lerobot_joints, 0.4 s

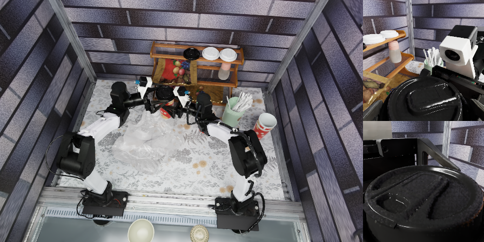R joints 30 106 67 37 -41 -1, 401 45 266, 34 94 -3, 94 -34 -2, 78. L joints -13 93 62 31 57 -1, 399 67 314, 34 -94 -1, -94 -34 2, 94. Camera -161 -34 1002, 53 1 -85, 6 -100 2
{"right_j1.pos": 29.9, "right_j2.pos": 105.7, "right_j3.pos": 66.6, "right_j4.pos": 37.1, "right_j5.pos": -41.1, "right_j6.pos": -0.8, "right_grip.pos": 82, "left_j1.pos": -12.8, "left_j2.pos": 93.5, "left_j3.pos": 62.2, "left_j4.pos": 31.1, "left_j5.pos": 56.8, "left_j6.pos": -1.2, "left_grip.pos": 100}

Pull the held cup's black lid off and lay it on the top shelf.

{"right_j1.pos": 29.9, "right_j2.pos": 105.7, "right_j3.pos": 66.6, "right_j4.pos": 37.1, "right_j5.pos": -41.1, "right_j6.pos": -0.8, "right_grip.pos": 80, "left_j1.pos": -14.1, "left_j2.pos": 94.8, "left_j3.pos": 63.3, "left_j4.pos": 31.2, "left_j5.pos": 55.3, "left_j6.pos": -1.2, "left_grip.pos": 100}
